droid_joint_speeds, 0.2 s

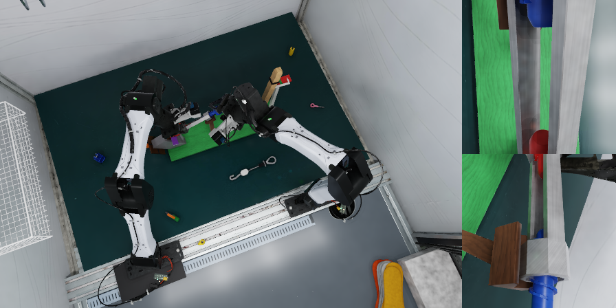R joints 25 88 65 -18 -15 -97, 377 -76 189, 56 55 -62, 50 37 78, 62. L joints -24 130 126 -83 26 67, 380 54 137, -13 -42 -90, -99 6 12, 28. Camera 9 12 1093, 23 -8 -97, -34 -94 0

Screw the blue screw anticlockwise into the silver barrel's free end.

[0.00, 0.01, 0.01, 0.00, 0.00, 0.00, 0.32, 0.00, 0.00, 0.00, 0.00, 0.00, 0.00, 1.00]
